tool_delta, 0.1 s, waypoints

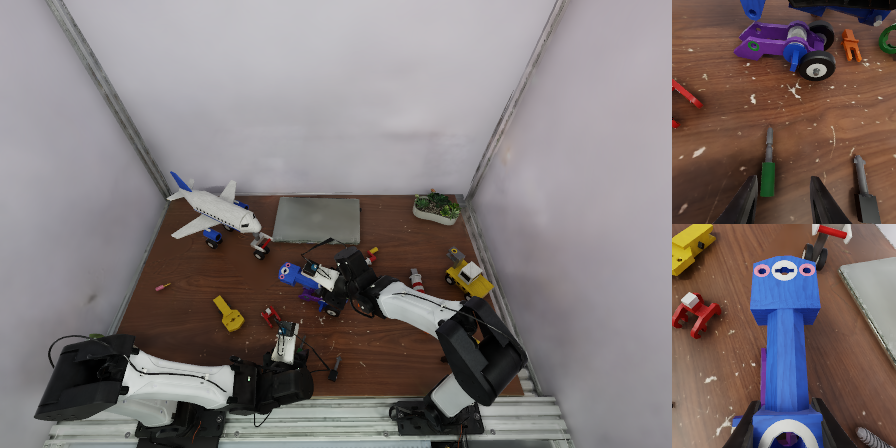R -36 793 424, -62 68 40, 37 -20 91, 36. L -90 835 259, 30 65 70, 95 -17 -25, 40. Camera 896, 0 78 63, 100 -1 0

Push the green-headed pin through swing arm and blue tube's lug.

R495498502501498500485 L490485497512507509499
